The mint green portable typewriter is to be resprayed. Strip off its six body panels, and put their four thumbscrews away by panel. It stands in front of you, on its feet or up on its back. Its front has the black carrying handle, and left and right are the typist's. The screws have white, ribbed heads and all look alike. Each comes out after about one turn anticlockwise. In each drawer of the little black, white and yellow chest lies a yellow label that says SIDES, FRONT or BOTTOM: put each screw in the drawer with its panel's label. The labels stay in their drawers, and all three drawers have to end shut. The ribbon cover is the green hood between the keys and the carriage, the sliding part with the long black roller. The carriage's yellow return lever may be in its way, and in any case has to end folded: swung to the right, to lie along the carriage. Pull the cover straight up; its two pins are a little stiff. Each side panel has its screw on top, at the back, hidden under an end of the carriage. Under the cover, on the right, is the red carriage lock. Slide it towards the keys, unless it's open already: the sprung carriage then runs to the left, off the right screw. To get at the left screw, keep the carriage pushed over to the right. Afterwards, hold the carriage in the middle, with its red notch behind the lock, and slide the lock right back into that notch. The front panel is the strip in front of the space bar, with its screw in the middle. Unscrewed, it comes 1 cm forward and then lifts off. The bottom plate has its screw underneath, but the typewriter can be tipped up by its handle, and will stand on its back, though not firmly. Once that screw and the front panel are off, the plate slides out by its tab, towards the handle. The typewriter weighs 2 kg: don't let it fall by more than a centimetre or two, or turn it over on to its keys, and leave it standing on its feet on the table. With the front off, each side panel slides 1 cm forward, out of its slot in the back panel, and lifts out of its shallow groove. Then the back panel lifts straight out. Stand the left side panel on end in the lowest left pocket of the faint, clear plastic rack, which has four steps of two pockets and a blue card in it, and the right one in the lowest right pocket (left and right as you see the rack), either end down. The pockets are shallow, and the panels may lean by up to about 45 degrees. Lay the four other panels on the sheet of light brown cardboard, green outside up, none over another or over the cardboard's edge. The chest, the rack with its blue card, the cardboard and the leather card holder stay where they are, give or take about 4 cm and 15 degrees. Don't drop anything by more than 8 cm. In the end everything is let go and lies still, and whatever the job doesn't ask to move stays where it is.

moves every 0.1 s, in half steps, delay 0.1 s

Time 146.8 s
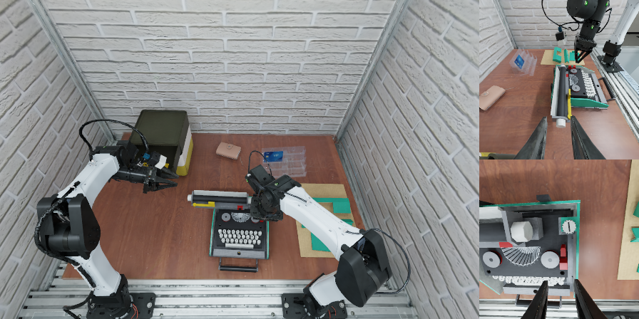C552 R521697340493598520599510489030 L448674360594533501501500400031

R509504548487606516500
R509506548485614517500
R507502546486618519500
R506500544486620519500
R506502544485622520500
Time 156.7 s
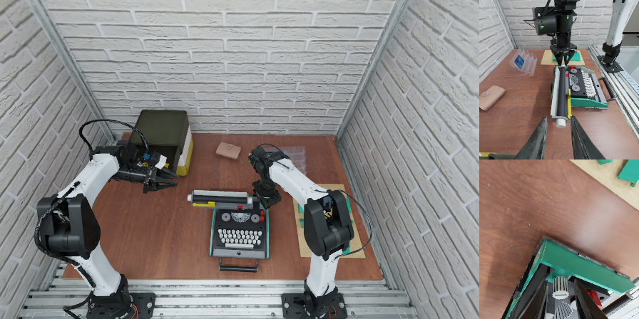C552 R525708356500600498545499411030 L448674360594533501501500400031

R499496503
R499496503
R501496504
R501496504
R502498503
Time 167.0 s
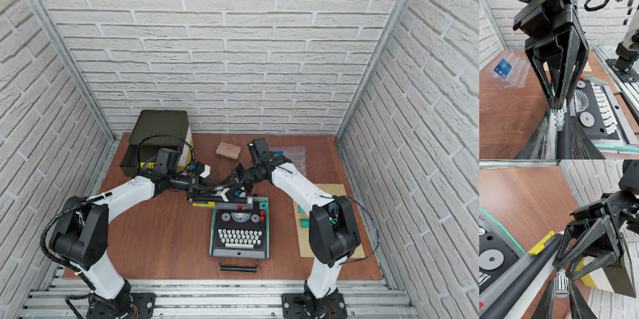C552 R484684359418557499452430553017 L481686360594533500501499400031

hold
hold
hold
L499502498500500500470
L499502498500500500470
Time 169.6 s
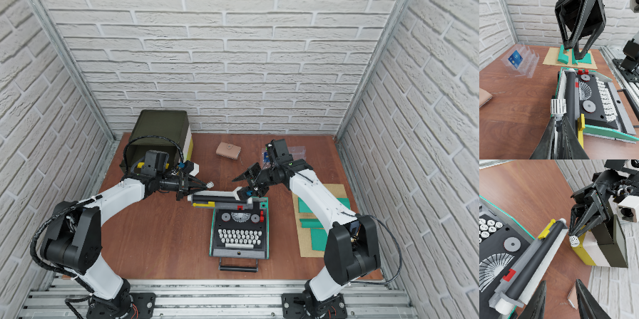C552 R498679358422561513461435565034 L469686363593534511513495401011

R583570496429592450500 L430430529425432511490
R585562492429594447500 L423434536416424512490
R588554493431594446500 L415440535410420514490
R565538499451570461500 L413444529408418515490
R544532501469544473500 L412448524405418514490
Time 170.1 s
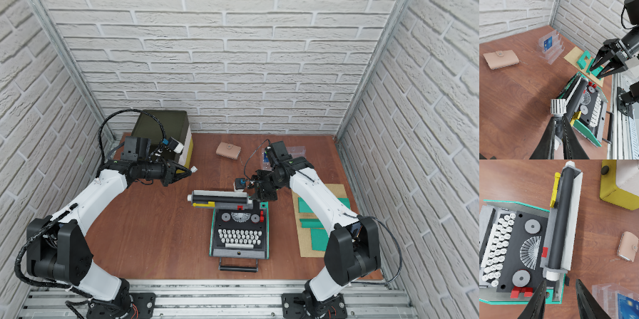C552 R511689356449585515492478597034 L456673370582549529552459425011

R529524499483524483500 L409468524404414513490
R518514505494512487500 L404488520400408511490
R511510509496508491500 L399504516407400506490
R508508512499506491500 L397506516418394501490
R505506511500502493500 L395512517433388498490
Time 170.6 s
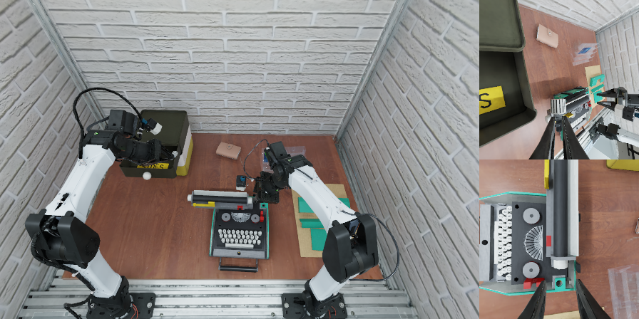C552 R515692355458590512504489599034 L440665378561571536578439488011

R503502508 L395514524444382497490
R501498504 L396516533456380496490
L396512540462378497490
L393510545466376497490
L391508546470374499490
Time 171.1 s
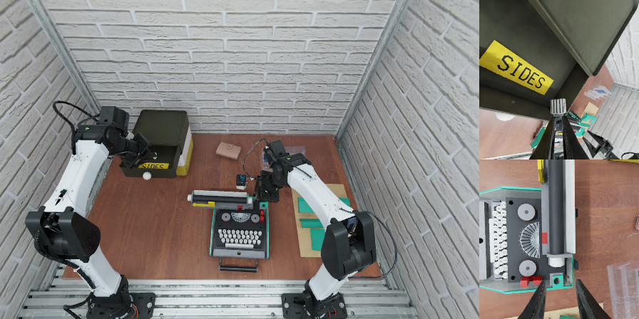C552 R515692356461591513505489599034 L423670383534584543561446558011

L395516538470382499490
L401522532473388499490
L424532521480416502490
L445538509487442502490
L463540503492464503490
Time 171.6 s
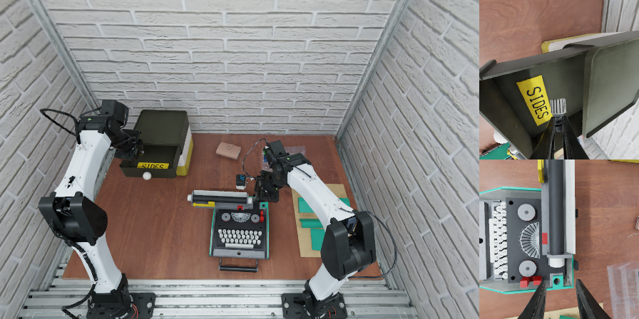C552 R515693356461591512505489599034 L409675391509591541513458590011

L473542507496476505490
L476540512501484504490
L480538516503488505490
L481522515506492505490
L482504513506492505490
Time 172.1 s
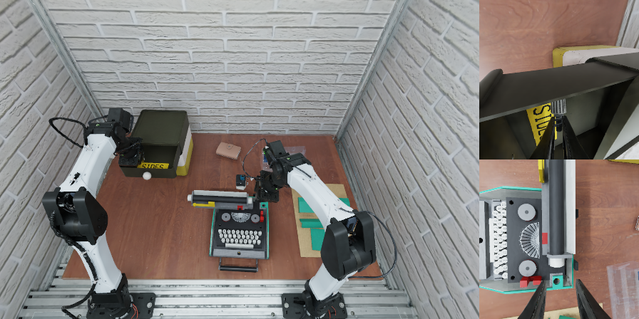C552 R515693356461591512504488599034 L407685392506593537504463593011

L482496505505494507490
L483496500502494506490
L482496498501494504490
L483496497501494504490
L483496497501494504490
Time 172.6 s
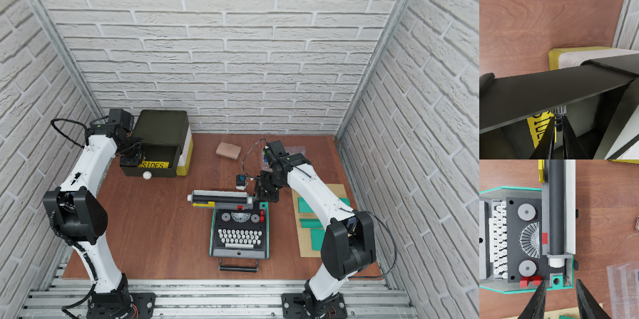C552 R515693356461591512504488599034 L407686393505592539504461592011

L488496496
L492496496
L494496495
L497496495
L499496496
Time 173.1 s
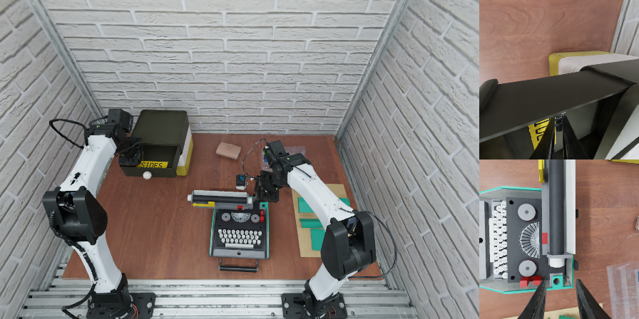C552 R515693356461591512504488599034 L405686394502592539502460592011

L499496496
L502496496
L502496496
L503496498
L503496498
L504496499
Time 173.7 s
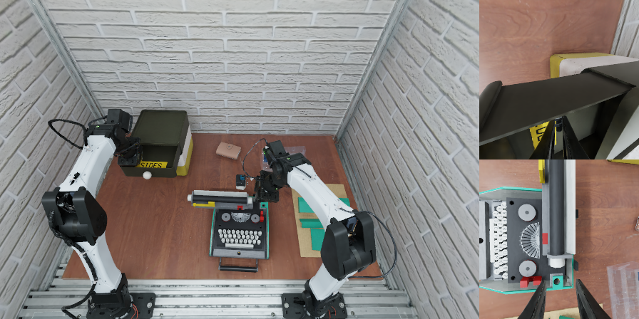C552 R515692356461591512504488599034 L405686393502592539502461592011

L503496501
L504496502
L504496502
L504496502
R493518500494502499500 L504496502
R488530501491502497500 L504496502
R486538500487502495500 L504498502
R488536504488504496500 L502498503
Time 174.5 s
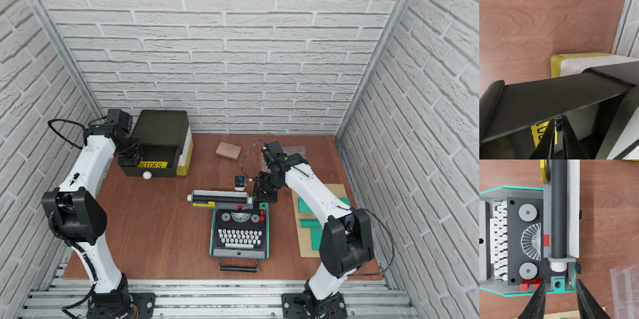C552 R514695356462592509503492600034 L405686393502592539502461592011

R491526504492504496500 L502498503
R495518503493504497500 L502498503
R495516503495504496500 L502500503
R496516505495506496500
R497516502495506496500
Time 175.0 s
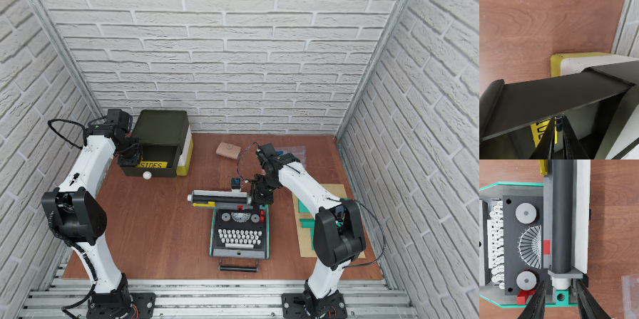C552 R512700356463593503502497600034 L405686393502592539502461592011

R497514502495504496500
R499514503495504496500
R501510504498504497500
R503508501
R503504501
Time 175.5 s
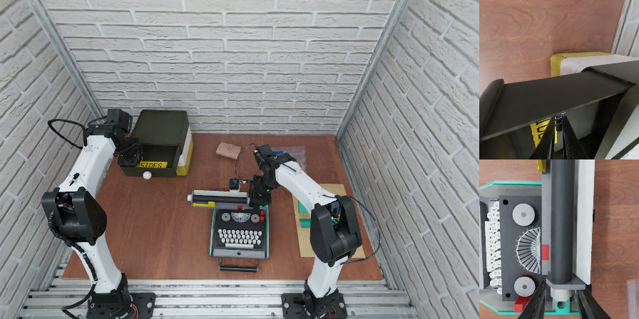C552 R511702356464593501503500600034 L405686393502592539502461592011

R503504501
R503504501
R506504501
R506504501
R504504499
R503504501
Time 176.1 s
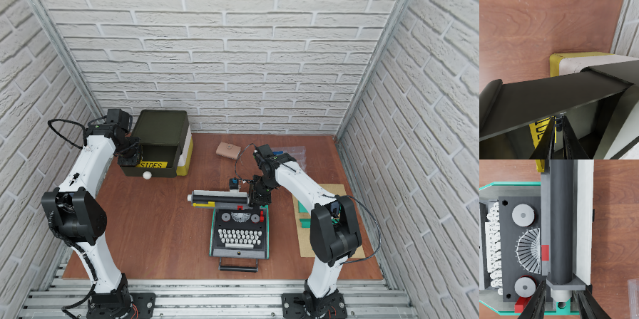C552 R511703356464593501504500600034 L405685393502592539502461592011

R503504501
R502504499
R502504499
R502502499
R502502496
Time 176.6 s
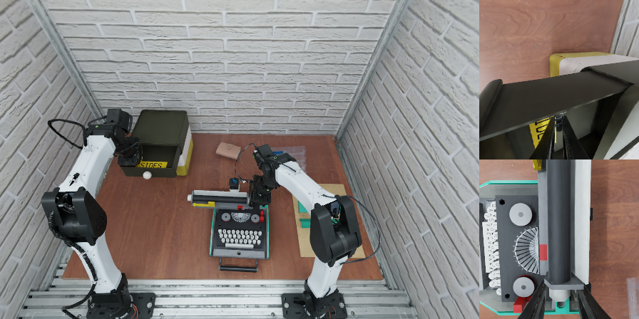C552 R511703356465594502504500600034 L405685393502592539502461592011

R502502496
R501502497500500500476 L500500500500500500522
R500500500500500500476 L500500500500500500522
R500498500500500500487 L500500500500500500518
R500498500500500500490
R500498500500500500490
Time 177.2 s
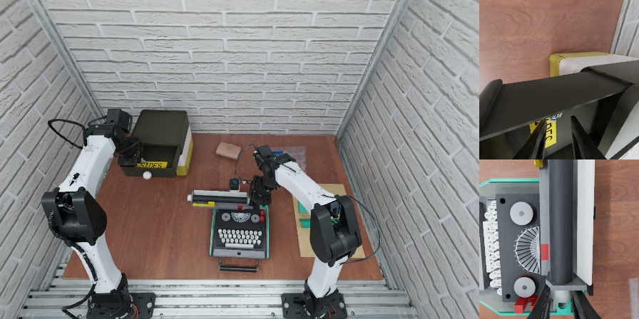C552 R511703356465594501504501600022 L405685393502592539502461592031

R500498500500500500490
R523502501 L504446488498504501500
R546504500 L506392477499508503500
R581506495 L525396463499538513500
R615504494 L544450448493568525500
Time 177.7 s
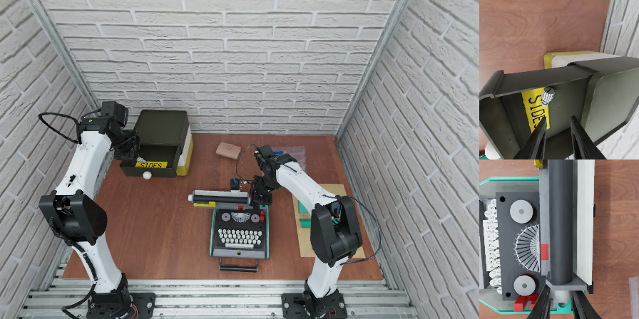C552 R513703356465594501505501600022 L405672394502589546504454589032

R632504494 L566522427478598539500
R637504495 L581532427480616545500
R639504494 L581518431489626547500
R639504494 L578502434496630547500
R619504493 L575500436499632547500
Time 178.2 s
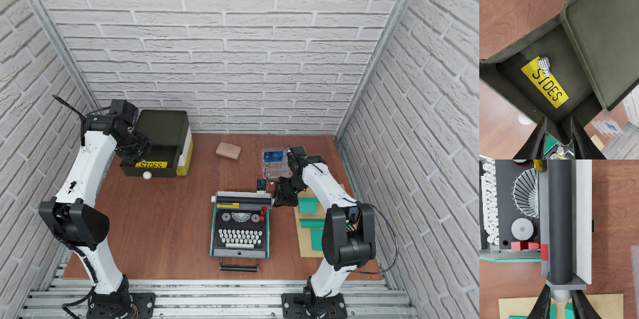C552 R536703355463593501505501600022 L418670384507592538561466571032

R598504493 L575504436500634549500
R563504496 L572508438498634550500
R540504499 L570510439498634550500
R524504500 L566516440501634550500
R520504501501498494490 L563518440503634549500
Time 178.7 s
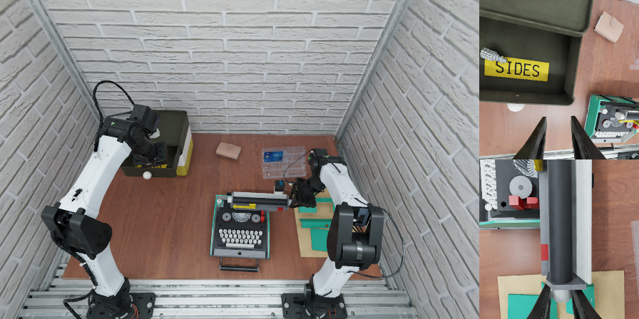C552 R548703354463593501505501600022 L435670374512594532599487501032

R520504501 L559526442505634545500
R520504501501496494490 L557528446505634543500
R517504500 L557536449507636539500
R513502501 L560538453509636538500
R508502502 L564538456511638534500
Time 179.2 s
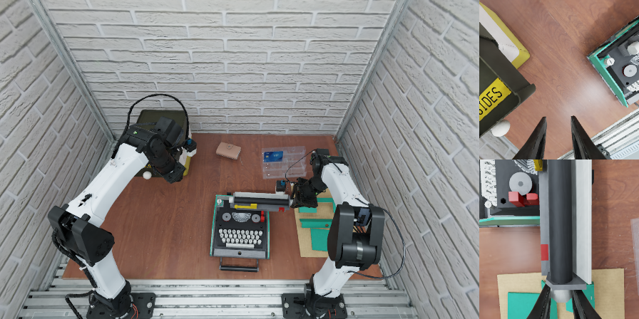C552 R550703354463593502505500600022 L448675363512597523569509428032

R506502501 L566536459513638530500
R506502501 L566536459514638527500
R504502502 L566536459514638524500
R504502502 L568534458516638523500
R503502501 L568536458515640521500
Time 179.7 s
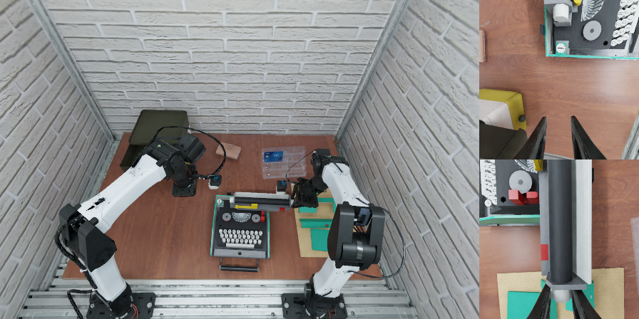C552 R550703354463593502505500600022 L462683355512598518490519402032

R503502501 L570538457514640520500
L568540458512640521500
L547536470509600516500
L526534482501562512500
L509530492497530509500
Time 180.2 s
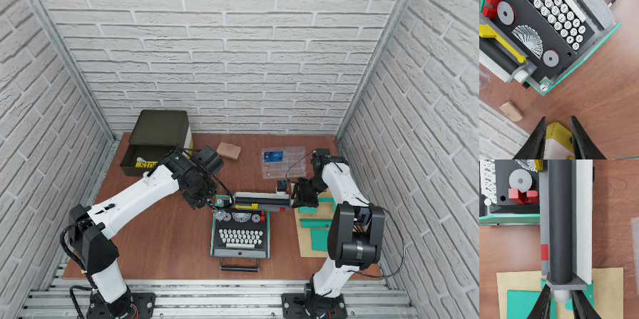C552 R550703354463593501505500600022 L474686347516597517424523439032

L503526493495516506500
L501526494492510506500
L500526493492508506500
L500524493492504506500
L499516491492502503500
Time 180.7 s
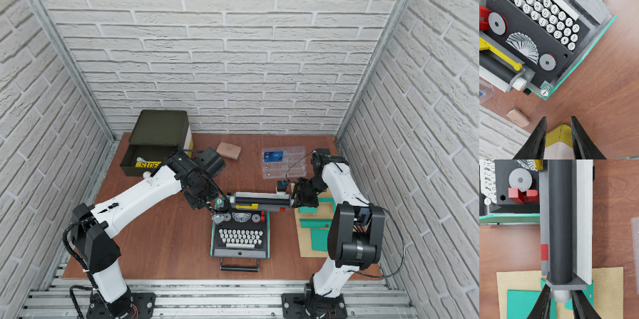C552 R550703354464593501504500600022 L475689348515598516418521447032

L498506494
L498502494
L499500496
hold
hold
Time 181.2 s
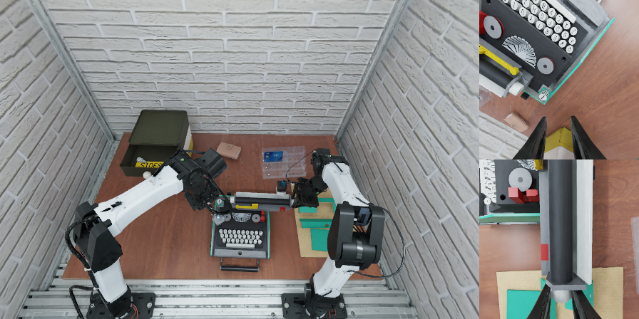C552 R551703354464593501504500600022 L475690347515598514418520447032

hold
L523526547495514511500
L548550598491530518500
L548546591493528517500
L518530551495518511500
L484492499497510507500
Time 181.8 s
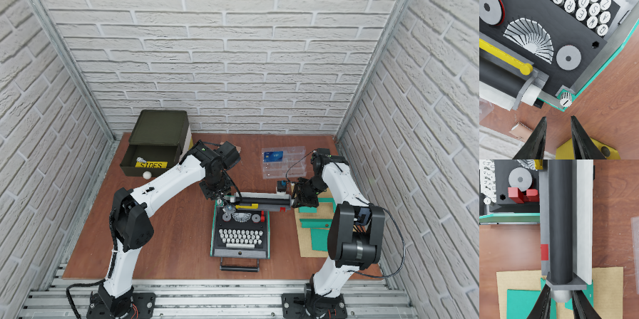C552 R551703354464593501504500600022 L483699359509599507412511455032

L489464495504506499500
L496462501507504495500
L498462504508502494500
L499464506508500494500
L499472506507500495500
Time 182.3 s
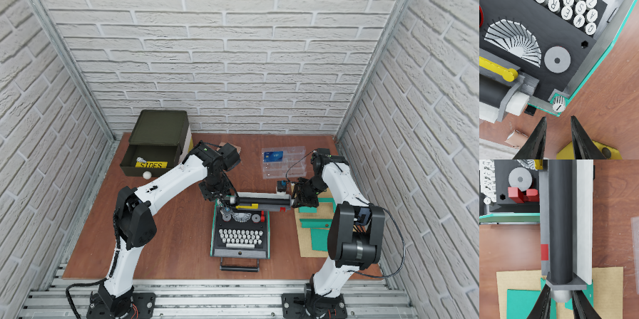C552 R551703354464593501504500600022 L482699358507600505410508458032

L499486506
L497500502
L497508502
L497508502
L498508501
L498508501
L498508501
L498508501
L500508500
L500508500
L500508500
L502526499496500505500
L503540498493500507500
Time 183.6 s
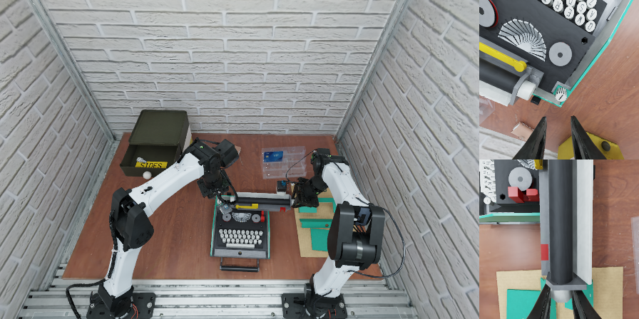C552 R551703354464593501504500600022 L482696358509599508410511458032

L503550498490500510500
L506548498491500508500
L505544497491500508500
L505536497493500505500
L505532497493500505500
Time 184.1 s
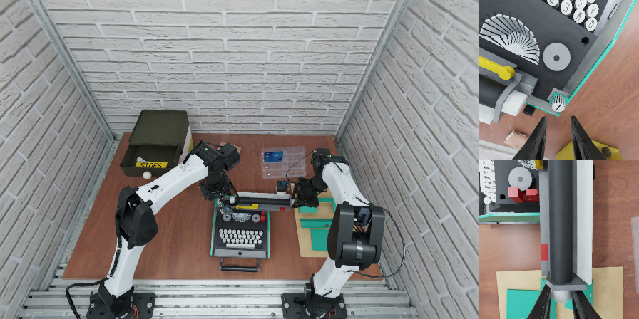C552 R551703354464593501504500600022 L481701359505600504410506458032

L505536497493500505500
L505538497492500506500
L505534497492500506500
L505532497493500505500
L505528497493500505500
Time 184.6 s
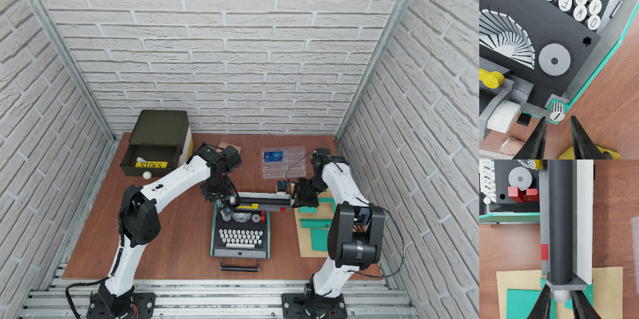C552 R551703354464593501504500600022 L481705358502600501409503458032

L505520497
L505518497
L505516497
L505512497
L505512497
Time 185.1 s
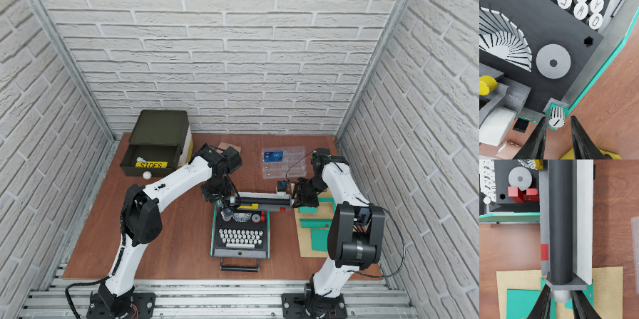C552 R551703354464593501504500600022 L481707358501600500409501458032

L505512497
L505510497
L504506499
L504500499
L503494501
L502494499
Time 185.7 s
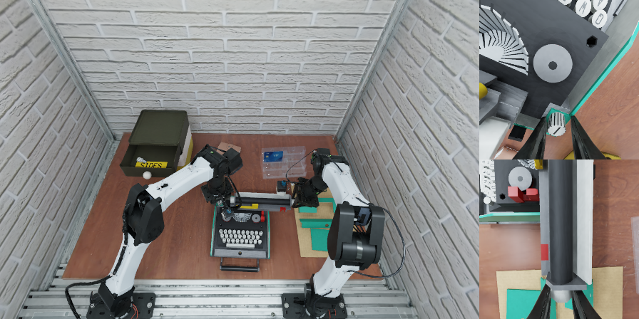C552 R551703354464593501504500600022 L481709359500600499409500458032

L501496497
hold
hold
L499498498500500500477
L500498500500500500477
L500498500500500500487
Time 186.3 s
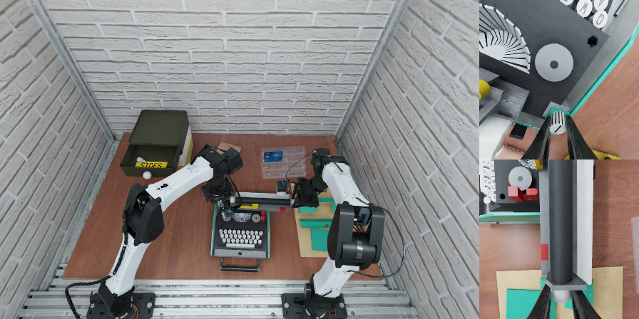C552 R551703354464593501504500600022 L481708359501600499410500457020

L499498498500502500491
L499498498500502500492
L499498498500502500492
L499498498500456500490
L499498498497410499490
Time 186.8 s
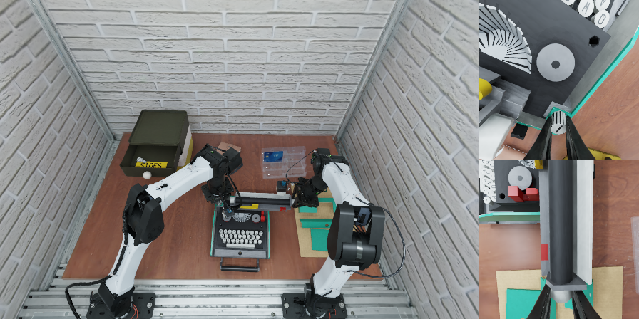C552 R551703354464593501504500600022 L482708359501600499410500456018

L499498498497372499490
L499498498497354499490
L500496500497344499490
L500496500497338499490
L501496502499336498490
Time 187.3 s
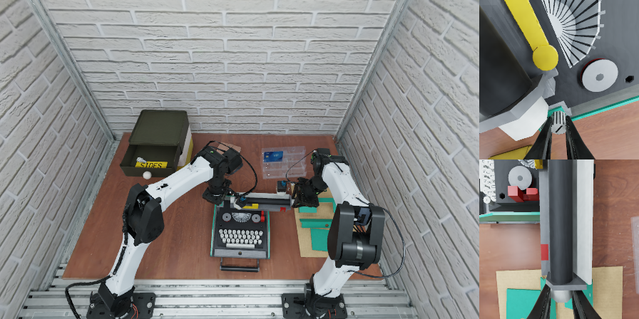C552 R551703354464593501504500600022 L481708358500600499463499407018

L502496503499334498490
L502496503499334498490
L502496506500334500490
L502496506500334500490
L502496506500334500490
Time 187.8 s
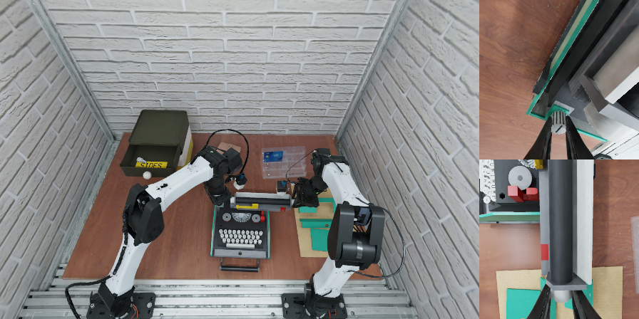C552 R551703354464593501504500600022 L481708358501600497557497418018

L501498509501334502490
L501498509501334502490
L501496509501334502490
L500498510501332502490
L497498509501332504490
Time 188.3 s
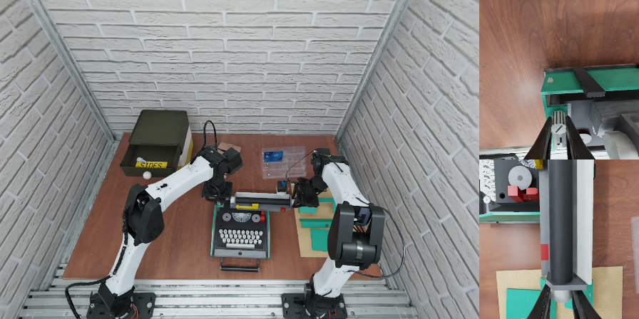C552 R551703354464593501504500600022 L482708357503600497600497501018

L497498509501332504490
L496498508502378503490
L494500509502424503490
L493500507503460505490
L493500507503480505490
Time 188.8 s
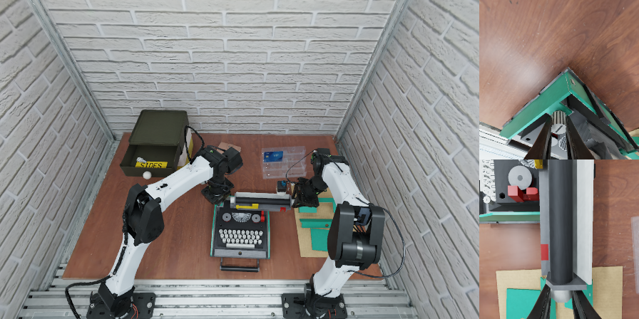C552 R551703354464593501504500600022 L482707357503600497572499570018

L495500506505490504519
L493500507505494504519
L493500507505498504514
L495500506
L495500503
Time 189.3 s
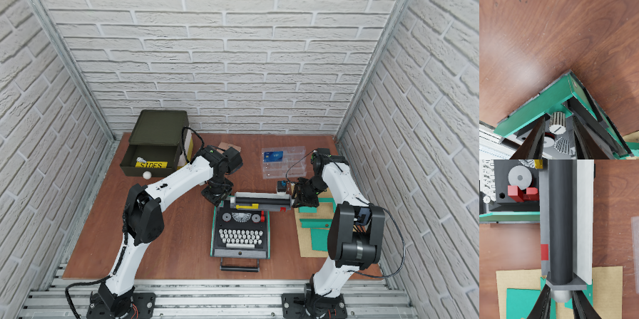C552 R551703354464593501504500600022 L482707358502600498567500575035

hold
L500500500503546501500
L500500500503592501500
L503498501503628498500
L501498502503648498500
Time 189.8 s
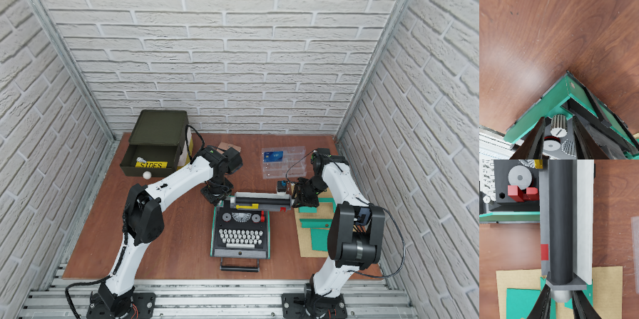C552 R551703354465593501504500600022 L481708358501600499581500559035

L503498501503658498500
L503498501503664498500
L504498499503668498500
L504498499503668498500
L504498499503670498500
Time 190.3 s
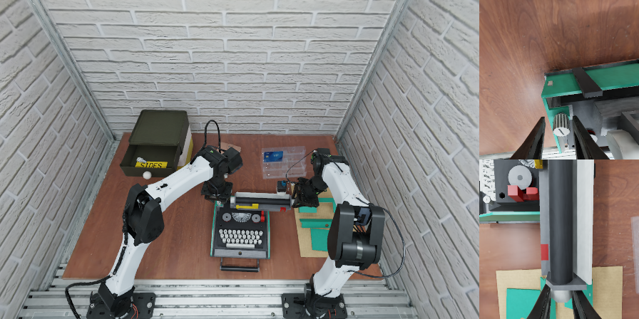C552 R551703354465593501504500600022 L481708358501600499596499472035

L503498501503670498500
L503498501503670498500
L504498499503670498500
L506498498502670499500
L506498498502670499500
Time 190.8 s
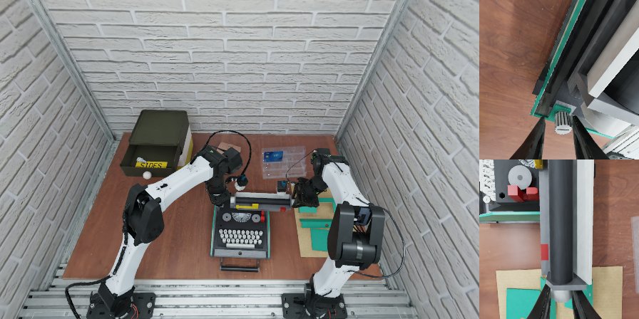C552 R551703354465593501504500600022 L481708359500600499530499405035

L506498498501668497500
L506498498501668497500
L508498497499624496500
R498502497 L508498497499580496500
L509498496498542494500
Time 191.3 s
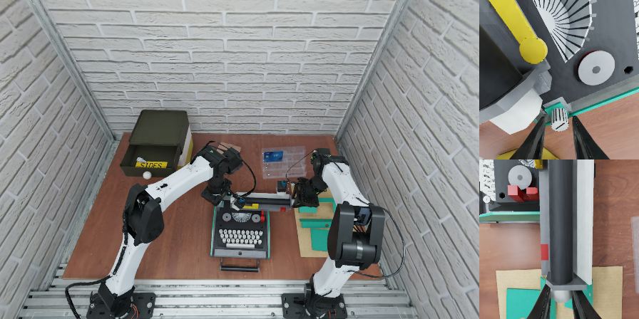C552 R551703354465594501504500600022 L480708359499600500445499417035

R498502497 L509498496498524494500
R498502497 L509498496498514494500
R498502497 L509498496498510494500
L508498497498506494500
R498502497 L508496497498502494500
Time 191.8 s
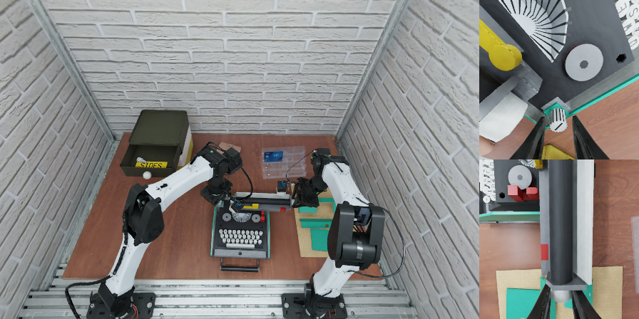C552 R551703354465594501504500600022 L480708359499600500434499425035

R498502497 L508496497
R498502497 L506496498
R498502497 L504496499
R498502497 L502496499
R498502497 L500496500
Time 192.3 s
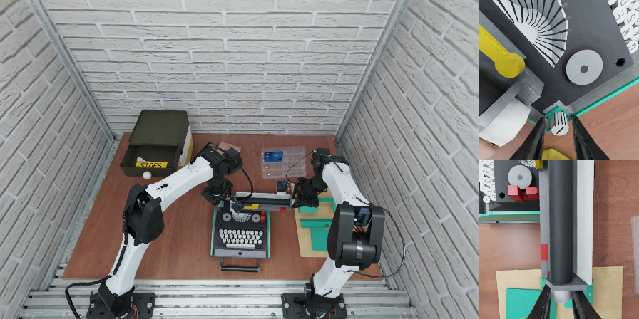C552 R551703354465594501504500600022 L481708358501600499433500426035

R498502497 L500496500
R499502496 L498494501
R498502497 L500496500
R498502497
R498502497
R498502497
R498502497
R498502497 L498500501500500500473
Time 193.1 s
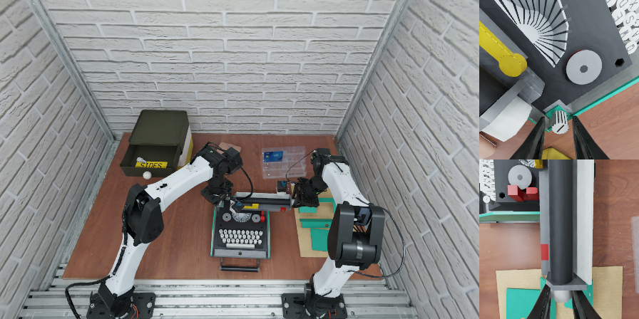C552 R551703354465594501504500600022 L481708358501600499433500426035

R498502497 L498500501500500500473
R498502497 L500500500500500500487
R498502497 L500500500500500500492
R498502497 L500500500500500500492
R498502497 L500500500500500500492
R498502497 L500500500498456501490
R498502497 L500498500498410501490
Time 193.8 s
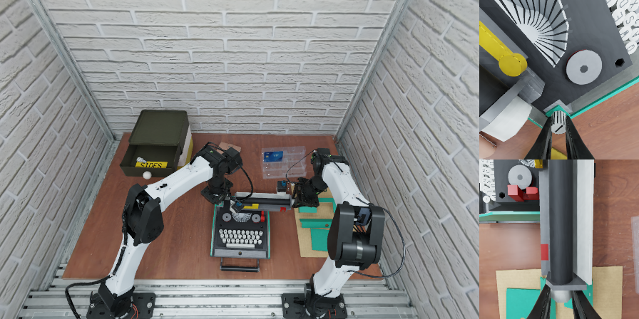C552 R551703354465594501504500600022 L481708358501600499434500424018

R498502497 L500498500497372499490
R498502497 L498498501496354501490
R498502497 L499498503496344501490
R498502497 L499498503498340501490
R498502497 L502498503498336501490
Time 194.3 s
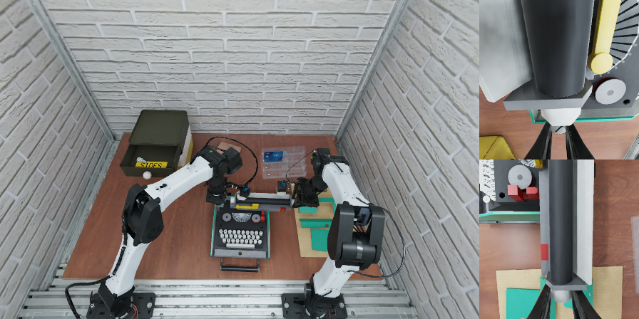C552 R551703354465594501504500600022 L481707358502600498503498400018

R498502497 L501498504498336501490
R498502497 L499498506498334501490
R498502497 L500498507498334501490
R498502497 L498498508498334501490
R498502497 L498498508498334504490
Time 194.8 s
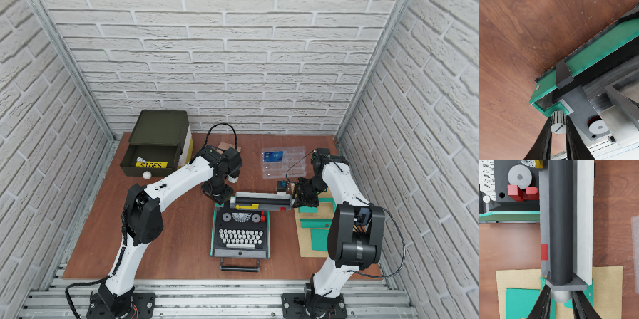C552 R551703354465594501504500600022 L481707357502600498584497446018

R498502497 L498498508498334504490
R498502497 L500498507498334504490
R498502497 L497500507498334504490
R498502497 L497502507498334504490
R498502497 L496502508498334504490
